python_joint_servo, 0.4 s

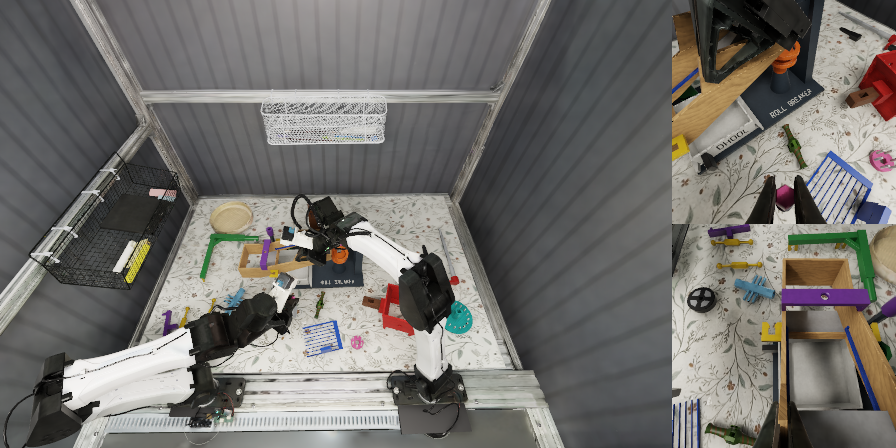R joints 35 112 96 -43 -34 -43, 330 57 173, 0 71 -71, 100 -1 -1, 5. L joints -62 56 37 -20 -21 -16, 193 65 174, 66 -48 -58, -60 -80 -1, 12. Camera -119 -55 894, 63 0 -78, -1 -100 -1
right.servo_j([0.613, 1.953, 1.683, -0.753, -0.593, -0.754])
right.gripper.move(0.005)
left.servo_j([-1.090, 0.976, 0.641, -0.345, -0.369, -0.276])
left.gripper.move(0.012)

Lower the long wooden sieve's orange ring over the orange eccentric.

right.servo_j([0.614, 1.967, 1.676, -0.744, -0.587, -0.758])
right.gripper.move(0.000)
left.gripper.move(0.000)
